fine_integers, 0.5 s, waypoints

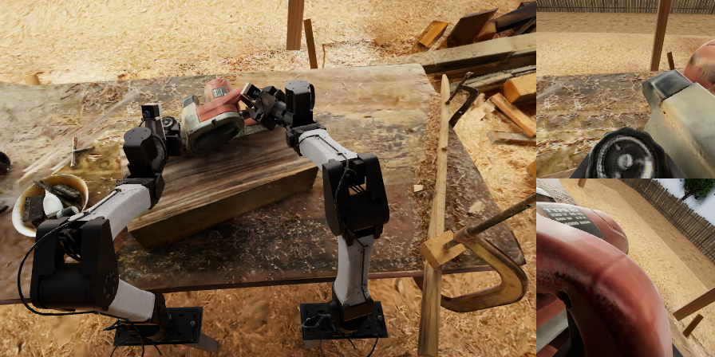R 552 -21 228, 73 65 -23, 66 -55 51, 57. L 472 218 215, 98 -3 -22, -4 -100 -1, 50. Camera -101 -49 826, 54 -1 -84, -3 -100 -1
55249,-2148,22807,-19098,-14255,-18750,5727,47213,21789,21504,24395,-549,19530,4993

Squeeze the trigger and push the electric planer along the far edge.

53816,2110,21139,-18893,-14508,-18054,5254,46557,26550,20872,25393,634,19826,3906
